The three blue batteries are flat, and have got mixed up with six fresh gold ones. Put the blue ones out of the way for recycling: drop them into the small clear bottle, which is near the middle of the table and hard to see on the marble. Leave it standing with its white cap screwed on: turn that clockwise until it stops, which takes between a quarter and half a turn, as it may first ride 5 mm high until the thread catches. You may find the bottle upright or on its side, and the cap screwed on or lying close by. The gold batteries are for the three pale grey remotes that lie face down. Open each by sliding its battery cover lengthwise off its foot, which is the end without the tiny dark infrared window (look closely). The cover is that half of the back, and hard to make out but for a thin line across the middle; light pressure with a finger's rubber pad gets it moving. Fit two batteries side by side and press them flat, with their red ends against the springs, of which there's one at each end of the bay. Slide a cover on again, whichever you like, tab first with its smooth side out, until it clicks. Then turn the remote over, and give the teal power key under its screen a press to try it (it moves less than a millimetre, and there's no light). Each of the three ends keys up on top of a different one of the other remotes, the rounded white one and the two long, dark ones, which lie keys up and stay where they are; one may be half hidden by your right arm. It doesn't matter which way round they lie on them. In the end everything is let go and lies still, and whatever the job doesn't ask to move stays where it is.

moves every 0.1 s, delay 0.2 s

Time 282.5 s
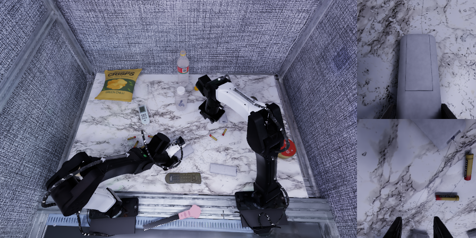C559 R533700365502600501575500433034 L498715327550579534558498419044

L520500531510486492490
L514502525510490492490
L511506519508494494490
L508503513506496495490
L505501509505497496490
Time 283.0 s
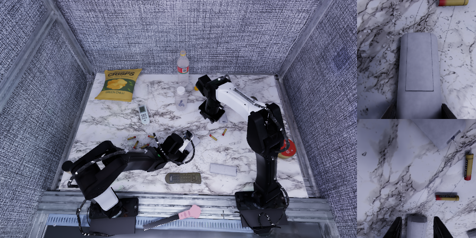C559 R533700365502600501575500433034 L504719334547575546570500428044

L502501506503498498490
L502501504503498498490
L502501504503499499490
L502501504503499499490
L501501503
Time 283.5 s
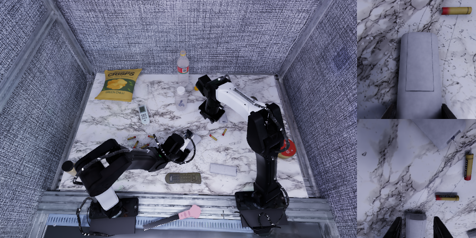C559 R533700365502600501575500433034 L505719336548573548571500430044

L501501503
L501501502
hold
hold
L499502499
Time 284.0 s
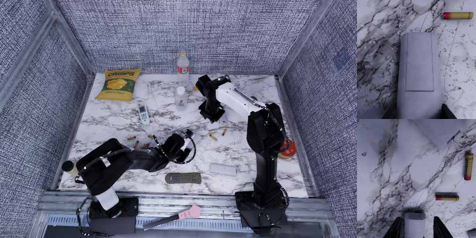C559 R533700365502600501575500433034 L506719337549571551572501430044

L499502499
R501499500 L499502499500500500517
L499502499499500500517
L500501499499500500514
hold
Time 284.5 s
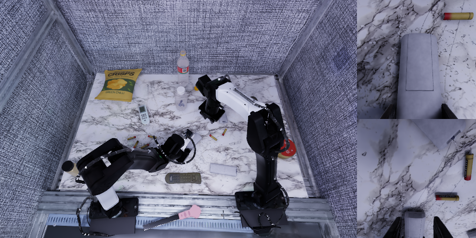C559 R533700365502600501575500433034 L506720337549571551572501430059

L500491500500500500500
L500483500501500499500
L498482497508500493500
L497480495515500486500
L499484497519500482500
L503489500519500482500
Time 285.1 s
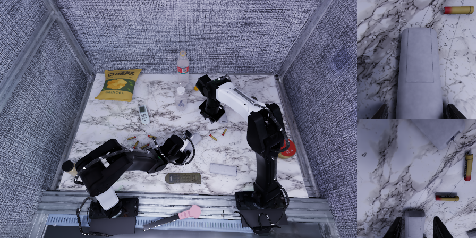C559 R533700365502600501574500433034 L503720335550569552572501430060

L507494505514500487500
L507499505509500491500
L504500504505500496500
L502500501502500498500
hold
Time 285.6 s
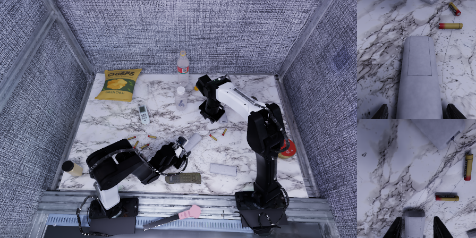C559 R533700365502600501574500433034 L504719335559552562572501431060

hold
hold
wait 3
L500500499500501500461
L500501499500500500461
L500500499500501500477
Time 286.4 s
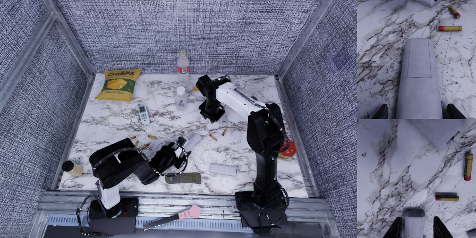C559 R533700365502600501574500433034 L504719335559551563572501431043

L500500499500500500477
L500501500500500500477
hold
hold
hold
hold
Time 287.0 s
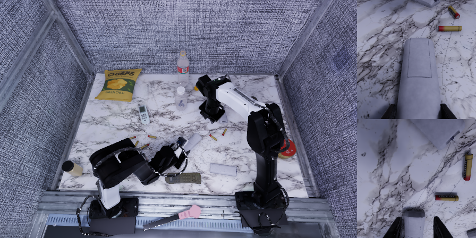C559 R534700365502600501574499433034 L504719335559550563572501431044

R495502496
R490504491500501500500
R477509479500502500500
R463512470501503501500
R453513464502504502500
R451513465503505503500
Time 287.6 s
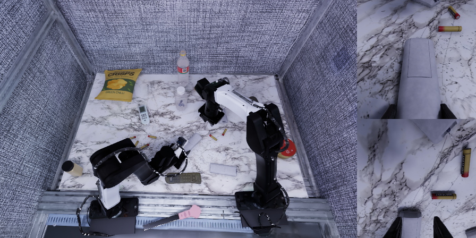C559 R530704359504600498575495434034 L504719335560550563572501431044

R462515477504507504500
R472517487504507504500
R482517496503506504500
R486516501503505504500
R489512502502503503500
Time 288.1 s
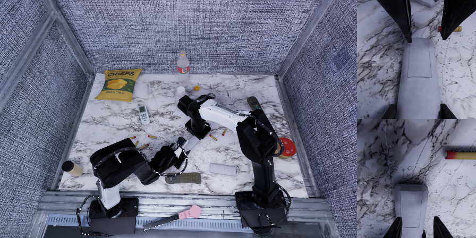C559 R518710348504600498574495433034 L504719335560550563572501431044

R490508501502502502500
R491506500
R492506499
R493505498
R493505499
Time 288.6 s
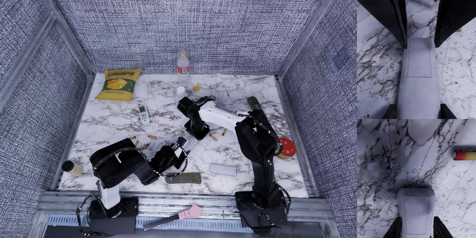C559 R517712349502600501572499431034 L504719335560550563572501431044

R494505499
R497505499
R499505500
R500504500
R500503499
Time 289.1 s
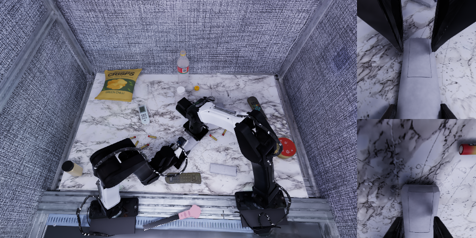C559 R515712349501600502572500430034 L504719335560550563572501431044

R500501500
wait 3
R500502500
R500505500
R502510498498500499500
R505514495497500498500
R508518492495500497500
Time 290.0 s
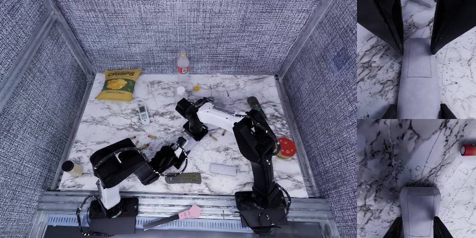C559 R515714349502600501571499430034 L504719335560550563572501431044

R510519490495500496500
R511521489494500495500
R513525487493500494500
R513525487493500494500
R512524487493500494500
R512524487493500494500
R512524487493500494500
R512524487493500494500
R513524487493500494500
R513524487493500494500
R512524487493500494500
R512524487493500494495
R513524487493500494495
R513524487493500494495
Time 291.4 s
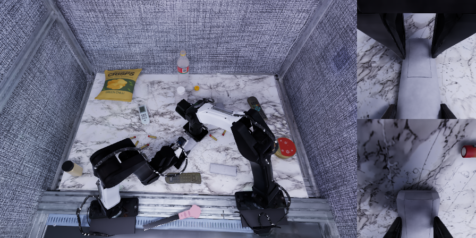C559 R516715348503600500571498430034 L504719335560550563572501431044

R513525487493500494494
R512525487493500494495
R512525487493500494494
R513525487493500494494
R513525487493500494494
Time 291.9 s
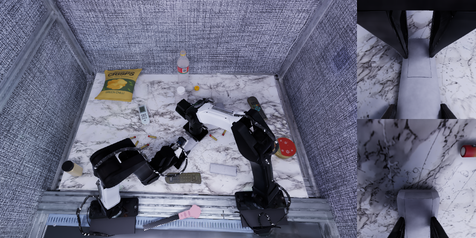C559 R516715348503600500571498430027 L504719335560550563572501431044

R513525487493500494495
R512526487493500494507
R512526487493500494500
R512526487493500494500
R512526487493500494500
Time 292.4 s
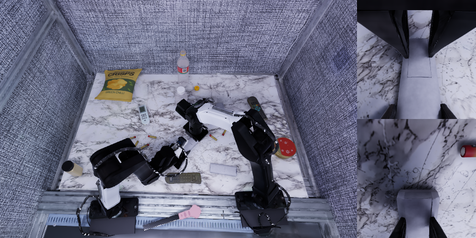C559 R516715348503600500571498430025 L504719335560550563572501431044

R512525487493500494500
R512526487493500494500
R512526487493500494500
R512526487493500494500
R512526487493500494500
R509520490495500496500 L498504497498500502490
R506514493496500498500 L495508495497500503490
R507506502500501498500 L493512493496501505490
R508498511505502498500 L490516490495501506490
R518497521509503494500 L488521487493501508490
R527496530513505491500 L485524485492501509490
R536494539517506487500 L484527484491501510490
R545492548520507483500 L482531481490501511490
R549491552522508482500 L482530482490501511490
R552490554523509481500 L481530481490501511490
R535492537516506487500 L482530481490501511490
R517494519510502493500 L482530481490501511490
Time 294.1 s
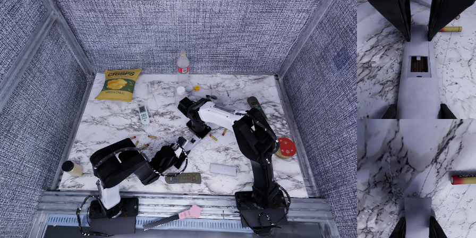C559 R524714356513599510568498427025 L504719335559550563572501431044

R507496509505500496500 L482530481490501511490
R505497506503500498500 L482530481490501511490
R504497504 L482530481490501511490
R504497503 L482530481490501511490
R503498503 L482530481490501511490
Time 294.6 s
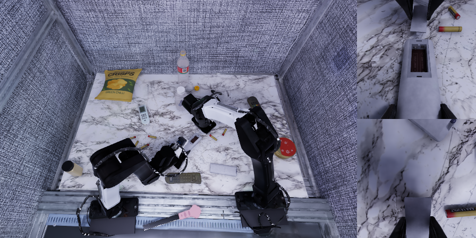C559 R530713362522596518565500424025 L504719335559550563572501431044

R502498502 L482530481490501511490
R501498501 L482530481490501511490
L482530481490501511490
L482530481490501511490
R494498501498499502500 L484525484492501509490
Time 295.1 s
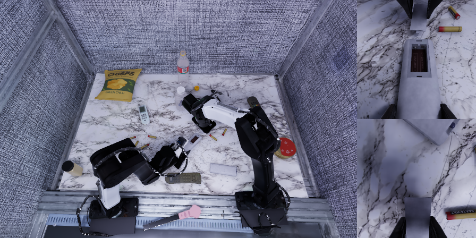C559 R530713363522595519565500424025 L504719335559550563572501431044

R488497503496498504500 L487521487493501507490
R471496506489496510500 L491514491495501505490
R457497508483493516500 L495507495497501503490
R454506500480492516500 L498502497499501501490
R458512489479493514500 L500498500500500500490
R470519479482495509500
R478521477487497505500
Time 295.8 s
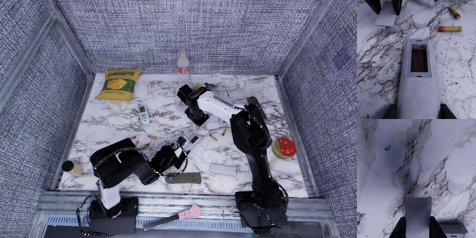C559 R517711369507599512569504428025 L504719335559550563572501431044

R486520479491498503500
R489520484493498502500
R492517488494499502500
R494514492495500502500
R495511493496500502500
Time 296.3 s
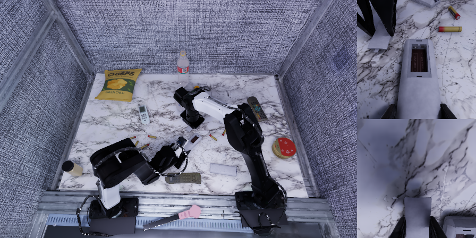C559 R513716365503600504571500430025 L504719335559550563572501431044

R495509493496500502500
R495509493496500502500
R495508493496500502500
R496508493496500501500
R497507494497500500500
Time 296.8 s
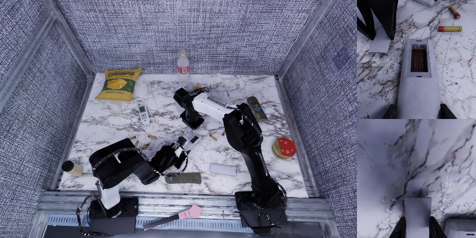C559 R512717365502600503571501430025 L504719335559551563572501431044

R498504496
R499500498
hold
hold
R500499500500500500515
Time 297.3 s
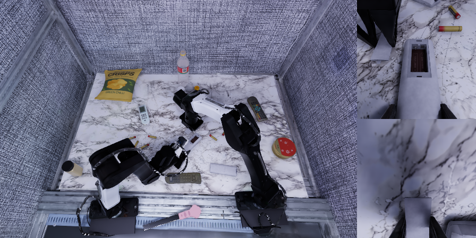C559 R511719364502600501571499430025 L504719335559551563572501431044

R500499500500500500515
R500498500500500500509
hold
hold
hold
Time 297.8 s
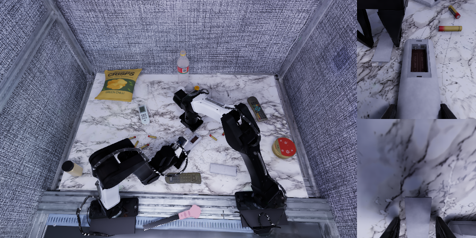C559 R511719363502600500571499430039 L504719335559551563572501431044

R500490500
R500481500
R505470500
R509461501502498501500
R531464497503495500500
R551466497505492500500
R568472496506489499500
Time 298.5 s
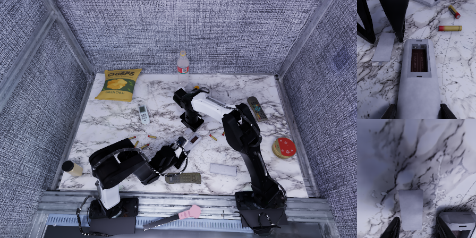C559 R513715362504600498572496430039 L504719335559551563572501431044

R573479502508488499500
R570484505510486499500
R568486505511484499500
R554495507511485499486
R542504510510487499486
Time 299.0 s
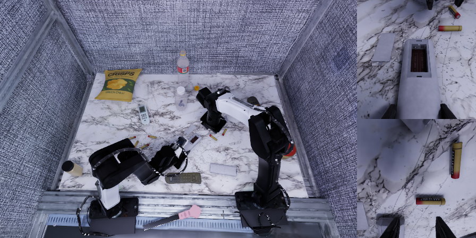C559 R542708354506600499578495438039 L504719335559551563572501431044

R523515512509490499492
R511521512508492500500
R503516514508495500500
R501512515507497500500
R502507514506498500500
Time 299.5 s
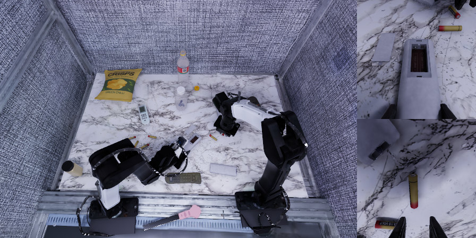C559 R552714353506600502584496445026 L504719335559551563572501431044

R504505510504498499500
R505503507503498499500
R505502506503499499500
R505502506503499499500
R505502506503499499500
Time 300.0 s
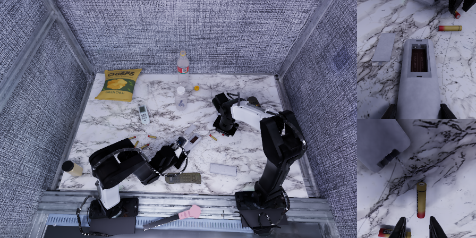C559 R551716355505600506584499447026 L504719335559551563572501431044

R505501505
R504500504
R502499502
R501499501
hold
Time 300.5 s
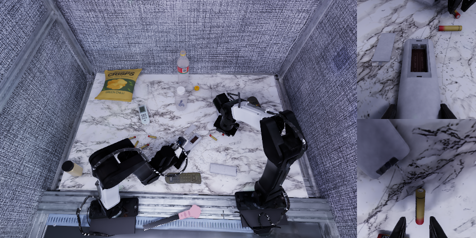C559 R552716356506600508585499447026 L504719335559551563572501431044

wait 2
R501500500
R502502500499500499500
R502504500
R501506500
R501508500
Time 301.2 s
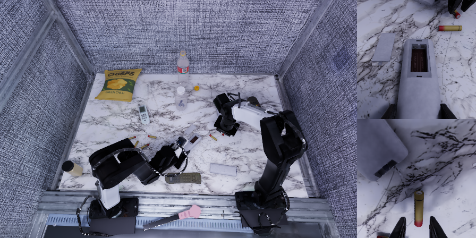C559 R553717356506599508585499447026 L504719335559551563572501431044

R501511499
R501510499
R500507499
R500505500
R500504500
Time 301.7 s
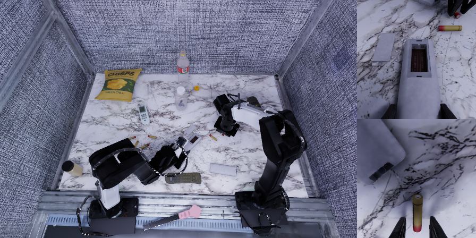C559 R553718356506599509585499447026 L504719335559551563572501431044

R500504500
R500504499
R500503499
hold
hold
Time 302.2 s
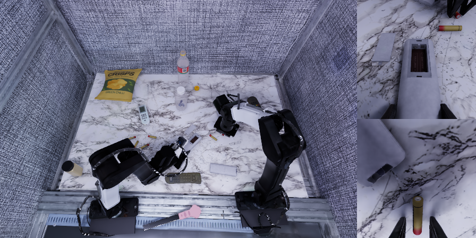C559 R553719356507599508585499447026 L504719335559551563572501431044

hold
R500500500500500500475
R500500501500500500475
R500500501500500500491
R500500500500500500492
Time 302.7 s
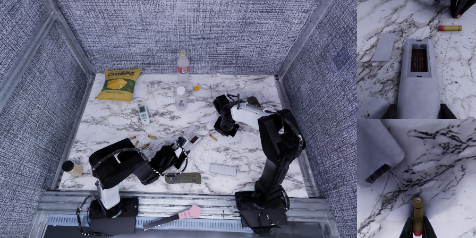C559 R553719356507599508585498447009 L504719335559551563572501431044

R499500500500500500492
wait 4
R500490500
R500481500
R486466496498502502492
R472454492496504505492
R451458484492508508492
R436468473487511511492
R430480465482513513492
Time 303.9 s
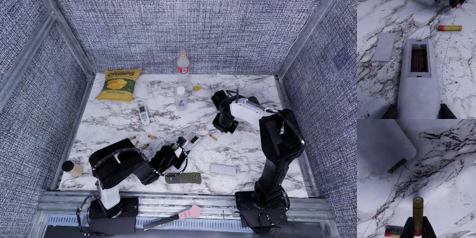C559 R547710358505600507584500446009 L504719335559551563572501431044

R431490462478516512492
R439494464479516511492
R445493468482515510492
R462502473487511508492
R474511478490508505492
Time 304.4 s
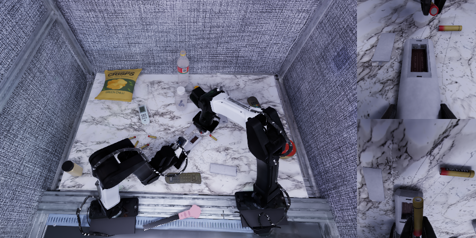C559 R522706351492599492578501438009 L504719335559551563572501431044

R486517484493506503492
R491520489495504502492
R494514491496503502492
R494506493497502503492
R494501493498501503492
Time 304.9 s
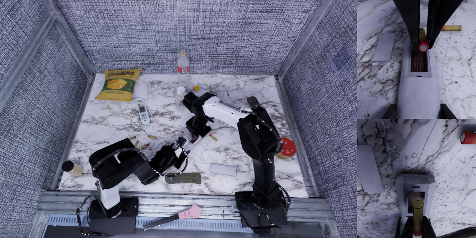C559 R516711347488598485573499432009 L504719335559551563572501431044

R495499493498501502492
R496499492497501502492
R496499492497501502492
R497499493
R498498495
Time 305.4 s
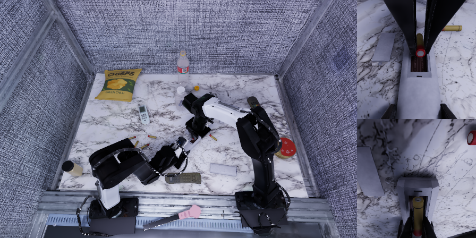C559 R515712346486598485572499431009 L504719335559551563572501431044

R498498498
R499498499
R500498500
R500498500
R501498500
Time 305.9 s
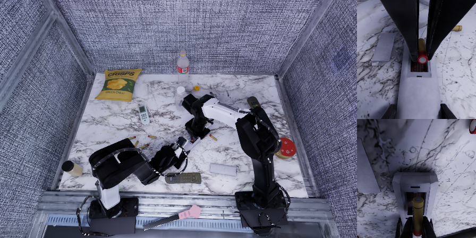C559 R514712345485597483572499431009 L504719335559551562572501431044

R501498500
R500498500
R500498501
R500497501
R500497501
R500498501
R500498501
R500498501
R500498501
R500498500
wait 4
R500503500
R500505500
R501507501
R502510501
R503510502
R505510503
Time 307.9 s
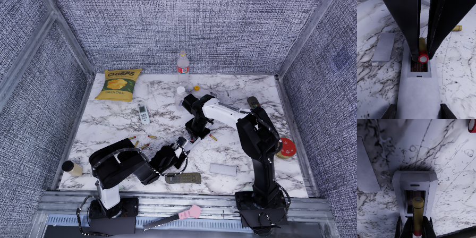C559 R514712345485597483572499431009 L504719335559551562572501431044

R504508504
R503506503
R502505503
R502505503
R502505503
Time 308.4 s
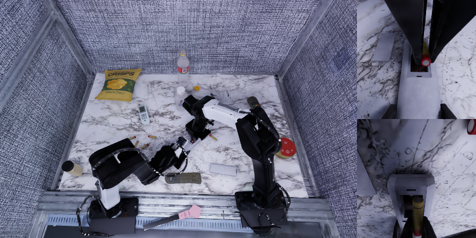C559 R514713344485597483572499431009 L504719335559551563572501431044

R502505503
R502504503
R502504502
R501504501
R501503500
R501503500
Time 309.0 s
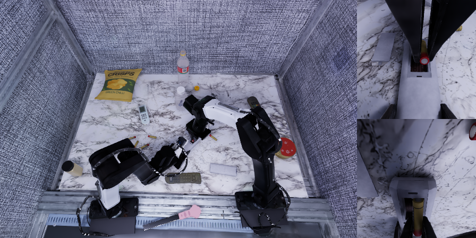C559 R515713345484597483572500431009 L504719335559551563572501431045

R501503500
R500503500
R501503500
R501503500
R501503500
R501502500
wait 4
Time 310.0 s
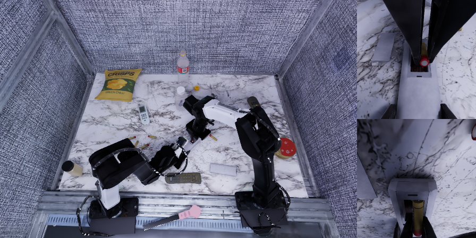C559 R515714345484597483573500431009 L504719335559551562572501431045

R501501501500500499514
R501500501500500499510
R501500501500500499507
R499498500
R498498499
R498497499
R498497499
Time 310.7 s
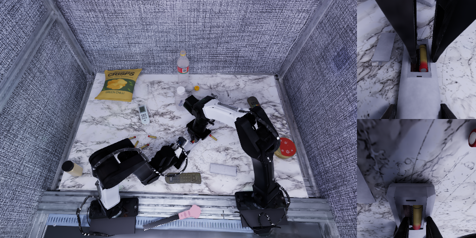C559 R515715345485597482572498431018 L504719335559551562572501431045

R498498500
R498498500
R499492500
R499486499
R497492498501500500482
R496499496501500500482
R497501496
R497501496
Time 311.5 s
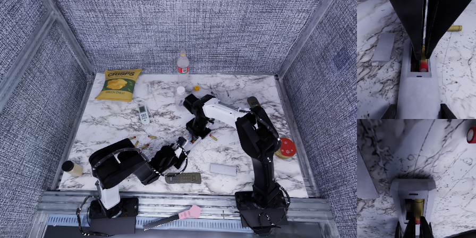C559 R515713346485597482572498431000 L504719335559551562572501431045

R498501497
R499501498
R498501497
R498501498
R499500498
hold
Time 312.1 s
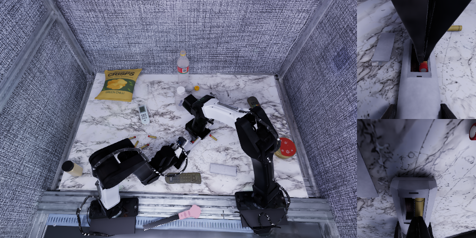C559 R514714345486597482573498431000 L504719335559551562572501431045

R499498500
R499497500
R499497500
R500497500
R500497500
